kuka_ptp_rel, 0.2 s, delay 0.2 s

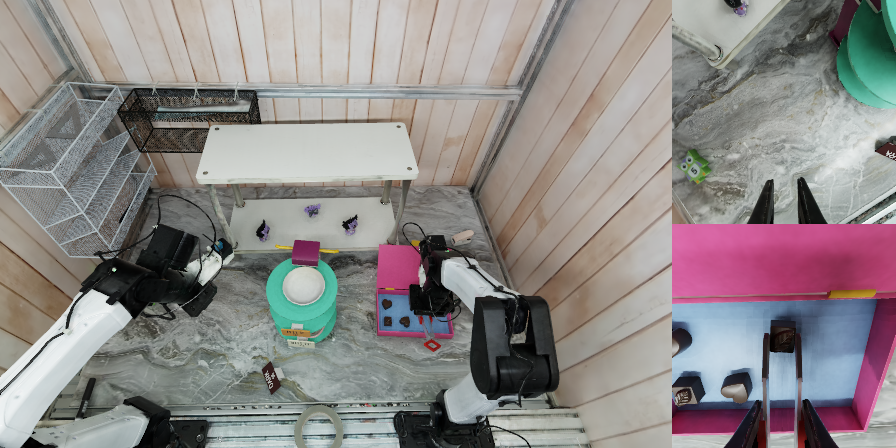R joints 1 90 53 -50 1 6, 263 -302 49, 4 -1 -100, -10 -100 0, 29. L joints -23 66 64 -60 -1 18, 251 202 204, 42 -16 -89, -62 -77 -16, 15. Camera -118 -57 882, 63 -2 -78, -2 -100 1

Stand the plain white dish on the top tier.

R: GRIP(22.3)
L: PTP_REL {A1 2.07, A2 0.22, A3 -0.69, A4 0.40, A5 0.21, A6 -3.70}
L: GRIP(15.0)
